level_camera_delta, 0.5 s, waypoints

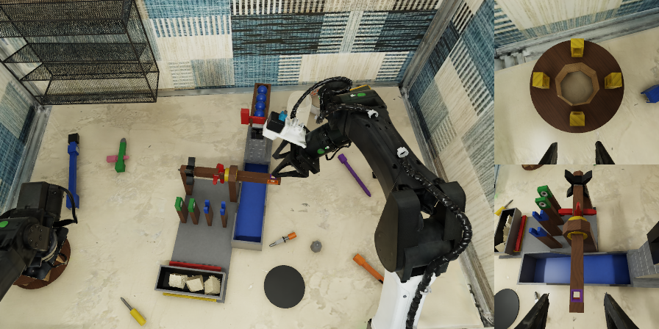R 64 665 375, -73 67 -8, 11 24 97, 53. L -441 707 185, -48 87 12, 24 -1 97, 36. Camera 827, -1 87 49, 100 1 0

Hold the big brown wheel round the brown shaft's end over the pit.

R500499501500500500501 L491510507500499501501
